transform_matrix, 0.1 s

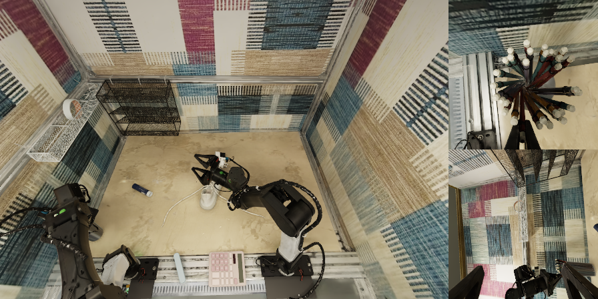R 337 48 244, 46 87 19, -6 25 -97, 85. L 115 460 176, 9 53 -84, 99 -16 0, 6. Camera -113 -64 884, 63 -1 -78, -2 -100 -1
right matrix: 0.887 -0.055 0.459 0.337 -0.433 0.245 0.867 0.048 -0.160 -0.968 0.194 0.244; gripper: 0.085
left matrix: 0.133 0.987 0.086 0.115 0.832 -0.159 0.532 0.460 0.539 0.001 -0.842 0.176; gripper: 0.006

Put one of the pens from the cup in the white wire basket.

right matrix: 0.887 -0.056 0.459 0.337 -0.433 0.244 0.868 0.048 -0.161 -0.968 0.192 0.243
left matrix: 0.161 0.982 0.097 0.111 0.823 -0.188 0.536 0.454 0.545 -0.007 -0.838 0.231; gripper: 0.000
